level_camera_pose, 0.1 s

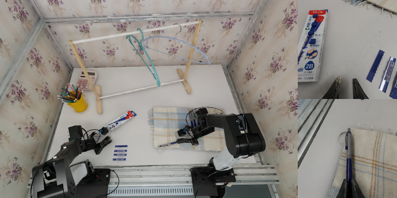R 141 886 298, -77 61 -19, -24 0 97, 8. L -239 890 311, 65 63 43, 56 -1 -83, 21. Camera 923, -2 84 54, 100 2 0
R535722324423561481476500597008 L440723328565563543556499417021

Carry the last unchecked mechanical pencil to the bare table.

R535715324422559480477503597000 L440723328565563543556499417022
